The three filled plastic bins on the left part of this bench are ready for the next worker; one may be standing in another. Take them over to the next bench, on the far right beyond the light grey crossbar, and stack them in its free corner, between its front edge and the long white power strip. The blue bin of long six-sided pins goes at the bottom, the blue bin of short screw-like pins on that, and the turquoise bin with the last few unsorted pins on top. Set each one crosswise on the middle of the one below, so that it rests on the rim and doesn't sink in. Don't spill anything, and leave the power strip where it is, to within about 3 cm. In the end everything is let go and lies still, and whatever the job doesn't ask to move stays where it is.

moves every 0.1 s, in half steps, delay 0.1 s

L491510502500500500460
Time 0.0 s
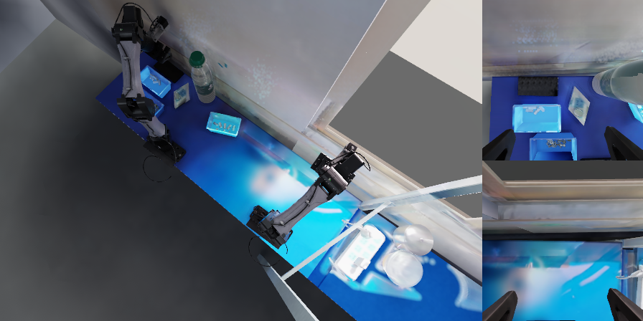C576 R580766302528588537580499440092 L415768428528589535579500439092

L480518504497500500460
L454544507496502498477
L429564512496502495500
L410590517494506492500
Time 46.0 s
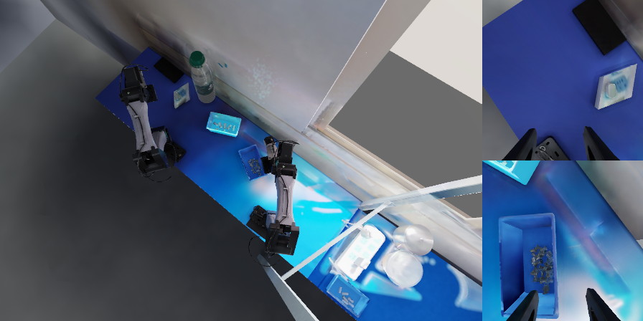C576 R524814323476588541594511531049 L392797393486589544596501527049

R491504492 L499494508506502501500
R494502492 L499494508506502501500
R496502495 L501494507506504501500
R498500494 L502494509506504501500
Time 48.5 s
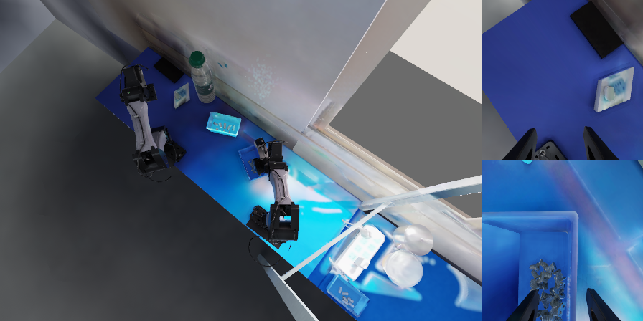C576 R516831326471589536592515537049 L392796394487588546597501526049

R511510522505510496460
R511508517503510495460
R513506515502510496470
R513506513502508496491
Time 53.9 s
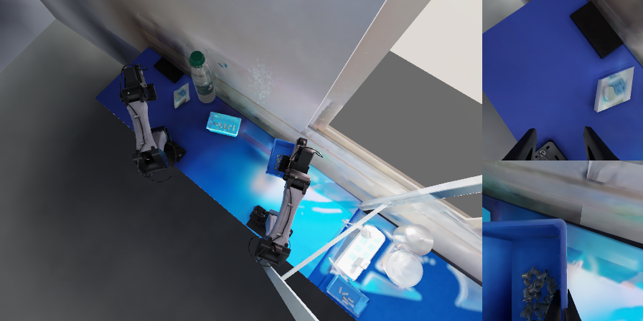C576 R548791315505587550593514467003 L392796394487588546597501525049

R585446398491570505498
R579446398491570505498
R575448396493570504498
R575450396494570505498
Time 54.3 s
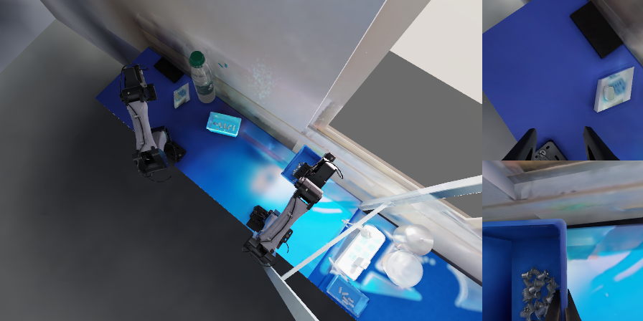C576 R564779300524586544572514432003 L392796394487588546597501525049

R572454396494570505498
R572458399494570508498
R572464399494570508498
R573466397496570508498
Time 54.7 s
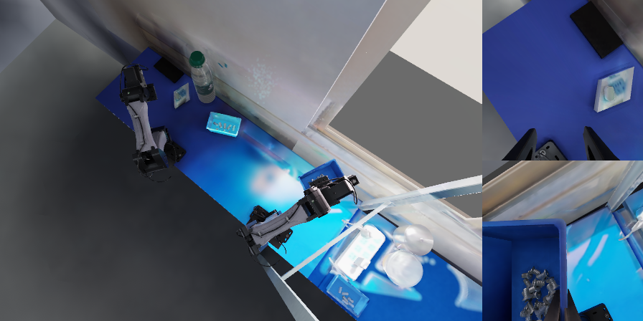C576 R577768282541585531539514409003 L392796394487588546597501525049

R572470393497570505498
R573470390498570504498
R570478387498570504498
R569482383500572503498
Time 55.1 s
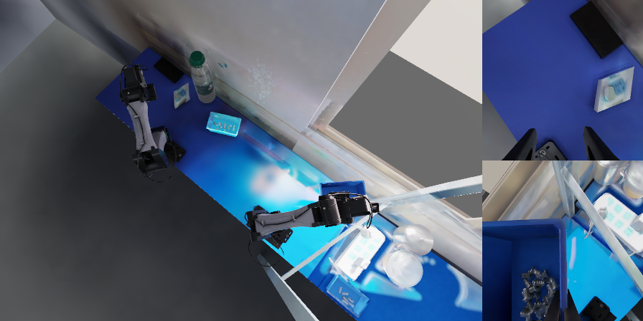C576 R588759264551585513500515401003 L392796394487588546597501525049

R565490378501572504498
R563494375501574504498
R554502374501574504498
R549510374502574506498
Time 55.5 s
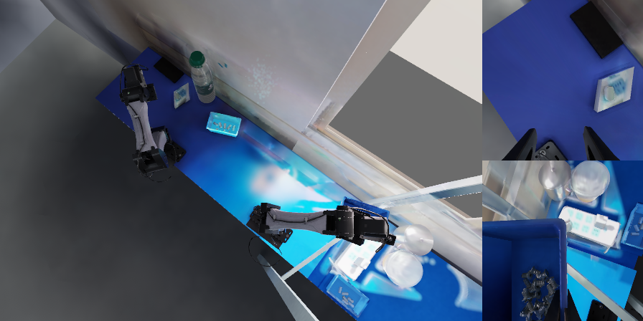C576 R597755244553585493462516409003 L392796394487588546597501525049

R537520376502576506498
R534528375504578507498
R527542382502578509498
R522550383502580509498
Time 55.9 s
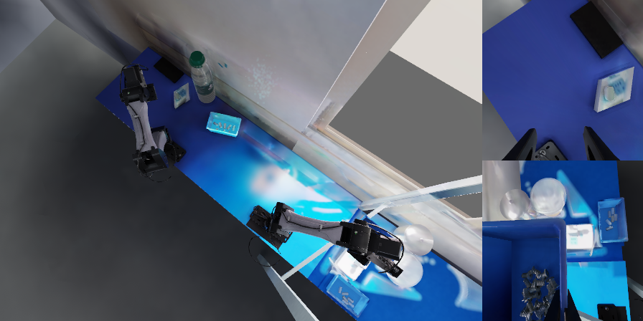C576 R602757226545586476430517431003 L392796394487588546597501525049

R513564388501580507498
R512572389498582507498
R507588393497582505498
R505606397498584507498
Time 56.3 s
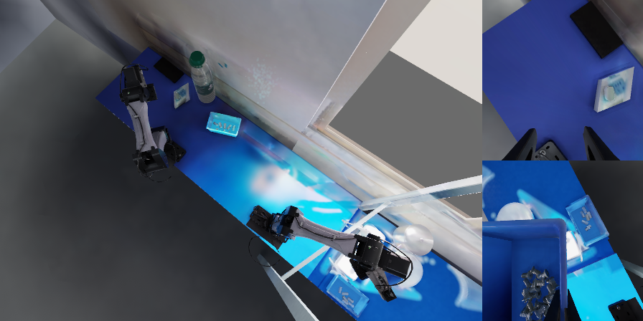C576 R601764210529589464408516464003 L392796394487588546597501525049

R499620402497584505498
R497622406494584505498
R494626411493584504498
R493626417490584503498
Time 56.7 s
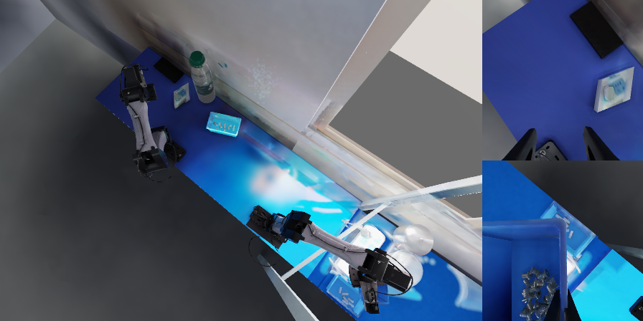C576 R599780198510590458401512504003 L392796394487588546597501525049

R491626427490578503498
R489620436490574503498
R488608451491564505498
R487600459492558506498
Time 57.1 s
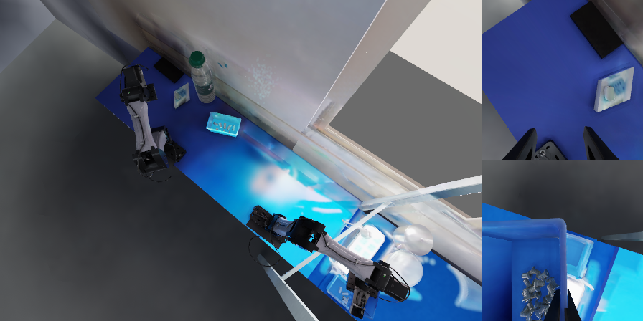C576 R598796189494590457409513540003 L392796394487588546597501525049

R487588472494546508498
R483580480495540509498
R481566487495528512498
R481556490495522512498
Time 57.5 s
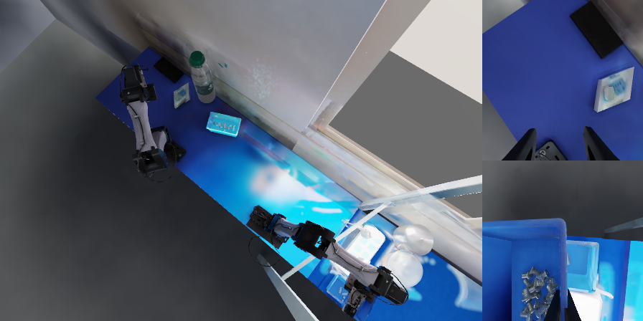C576 R599805186487590459421516559003 L392796394487588546597501525049

R480546491496514514498
R481540493497508515498
R479538494498504517498
R479538494498502520498
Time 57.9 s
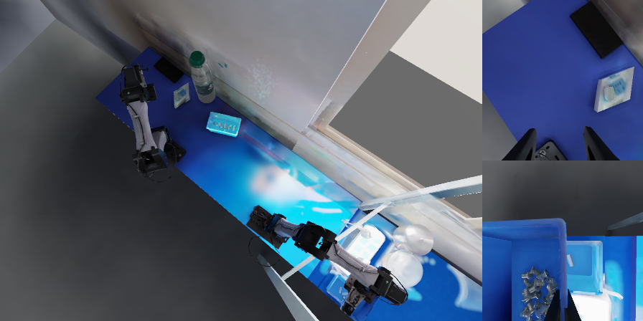C576 R599807185487590458425519564003 L392796394487588546597501525049

R478538495498502520498
R478538495499502521498
R478538495501502520498
R478538495501502520498
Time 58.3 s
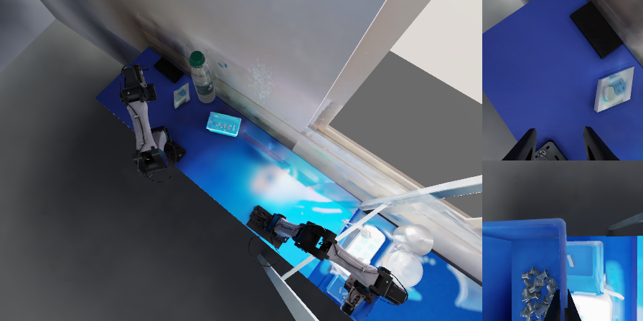C576 R599807185487590458425519564003 L392796394487588546597501525049

R479536497500502518498
R479536497500502518498
R479536497500502518498
R479536497501500520498
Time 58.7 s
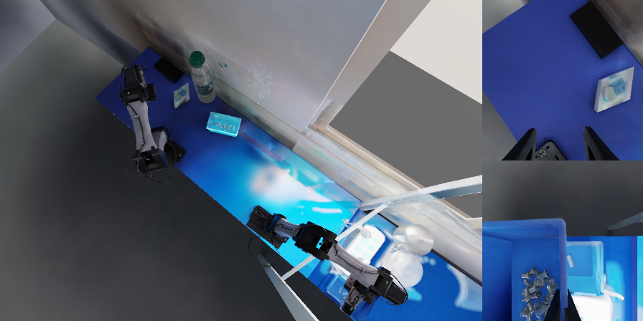C576 R599807185486590458426519564003 L392796394487588546597501525049

R479536497501500520498
R479536497501500520498
R479536497501500520498
R479536497501500520498
R479536497501500520498
R480532498500500518498
R484520500500500513498
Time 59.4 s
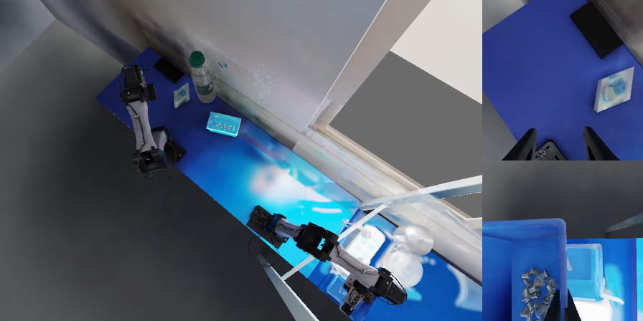C576 R598810184482589458425515565003 L392796394487588546597501525049

R489506499498500507498
R494498499
R494498499
R496500501
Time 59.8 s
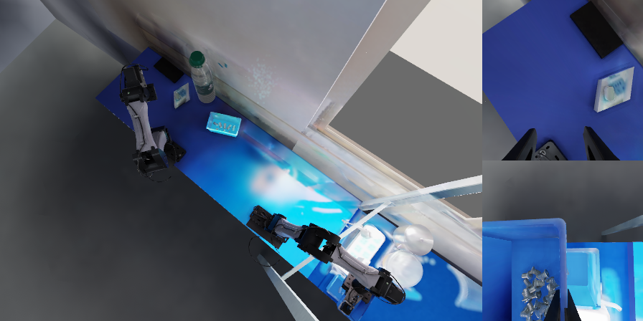C576 R597811184479588458425513565003 L392796394487588546597501525049

R496500501
R496500501
R493504504
R488510505
R491508505
R493504504
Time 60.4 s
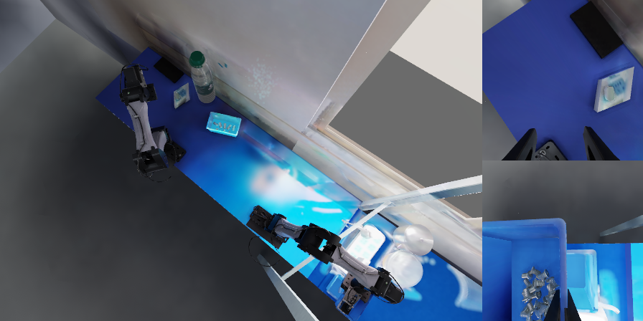C576 R596813185477588459425511565003 L392796394487588546597501525049

R496500501499500496498
R496498501
R497498500498500494498
R502498499498498494498
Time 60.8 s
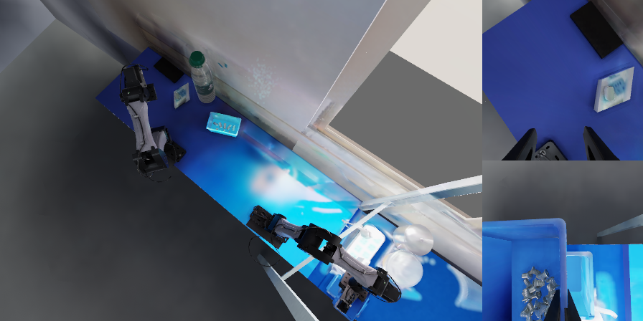C576 R595816185476588459425510565003 L392796394487588546597501525049

R503500500498498494498
R504500499496498493498
R500500500500500500498
R500500500
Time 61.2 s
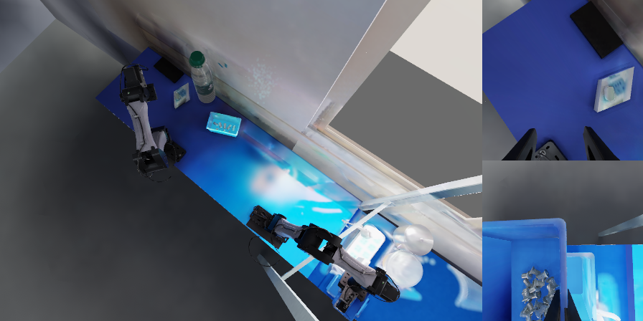C576 R595817185477588459425511565003 L392796394487588546597501525049

hold
hold
R500498500500500500534
R500498500500500500534
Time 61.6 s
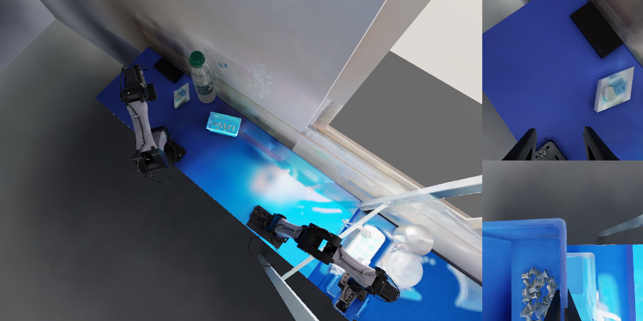C576 R595817185477588459425511565008 L392796394487588546597501525049

R500498500500500500522
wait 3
R503486503
R501472504
R505434509501500502514
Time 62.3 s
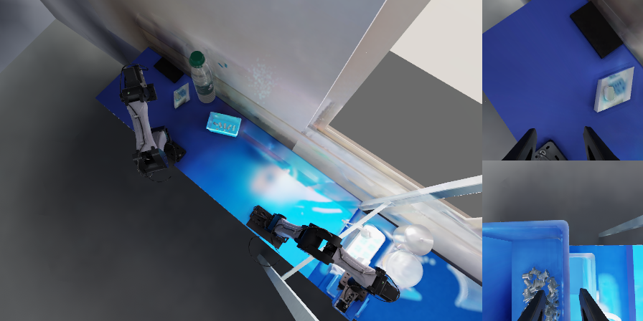C576 R595817185477588458425511565036 L392796394487588546597501525049

R503400516501500502514
R501388533499474506508
R490398550499450514500
R485402575498428520500
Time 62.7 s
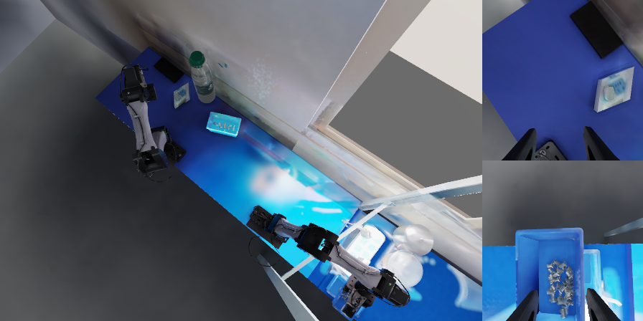C576 R597804184481587455423515563050 L392796394487588546597501525049

R485390582493416516500
R482392591493412516500
R481402596491412518500
R481414602490410519500
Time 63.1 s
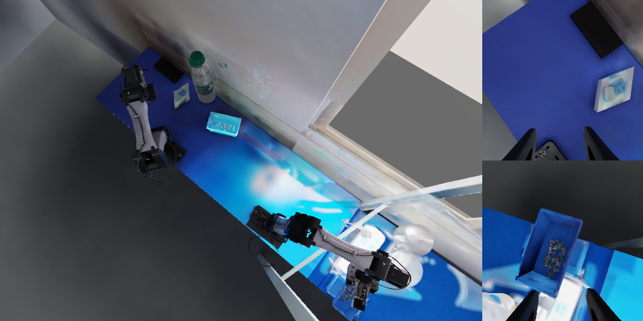C576 R597788195496585447405514530050 L392796394487588546597501525049

R480424608490410519500
R477428610490410519500
R477432610488412517500
R474442613489412515500
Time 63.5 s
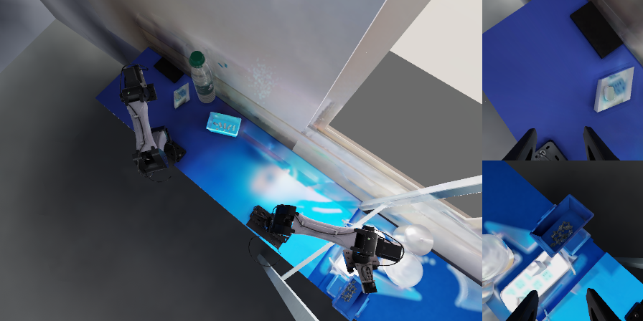C576 R596774212515581444401509486050 L392796394487588546597501525049

R472446617489412515500
R468456618489412512500
R466464619491412510500
R463476619492414509500
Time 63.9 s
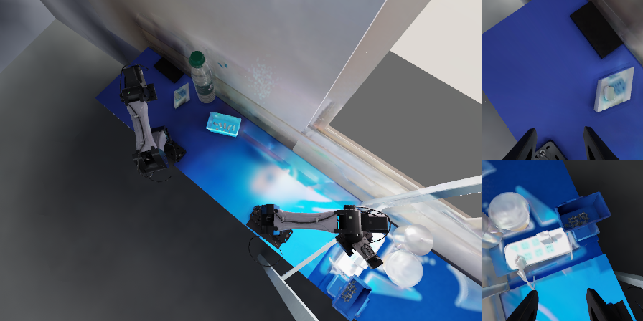C576 R593766230534579449416501445050 L392796394487588546597501525049

R459488620493414511500
R458502621495414512500
R455512621495414512500
R452520621495414512500
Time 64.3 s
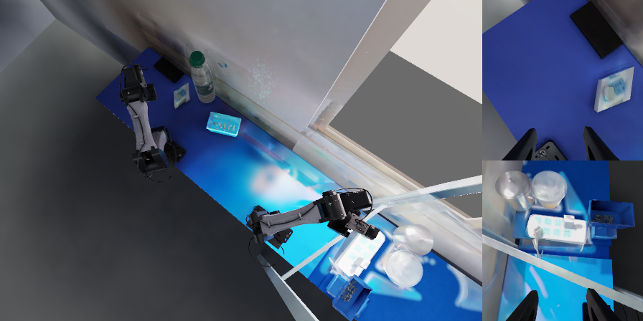C576 R589763248550578463447494416050 L392796394487588546597501525049

R448524619497416513500
R444528617497416513500
R440530615497418513500
R432532616496416514500
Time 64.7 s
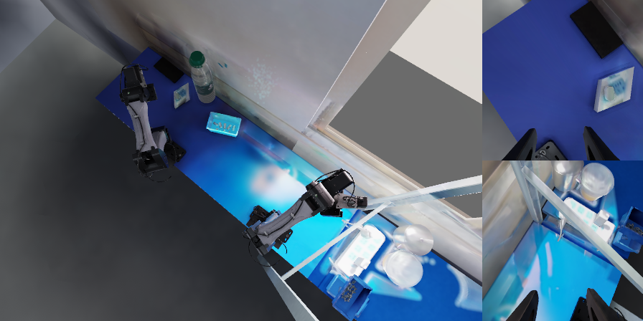C576 R582766267558580483488488402050 L392796394487588546597501525049

R428532614497418515500
R420534611496418517500
R413536608496418517500
R405538608496418517500
